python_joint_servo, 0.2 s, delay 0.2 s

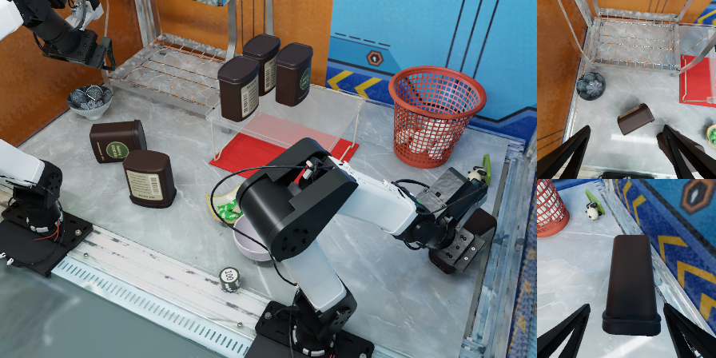R joints -35 68 27 -6 -8 -7, 269 -466 76, 63 -29 -72, -42 -91 -1, 94. L joints 7 60 70 -65 1 1, 259 334 252, 58 5 -81, 8 -100 0, 94. Camera -437 -434 807, 66 32 -68, 44 -90 0
right.servo_j([-0.615, 1.188, 0.476, -0.105, -0.134, -0.118])
right.gripper.move(0.094)
left.servo_j([0.124, 1.050, 1.226, -1.126, 0.021, 0.026])
left.gripper.move(0.094)

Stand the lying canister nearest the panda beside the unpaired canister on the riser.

right.servo_j([-0.608, 1.300, 0.462, 0.045, -0.107, -0.091])
right.gripper.move(0.095)
left.gripper.move(0.095)
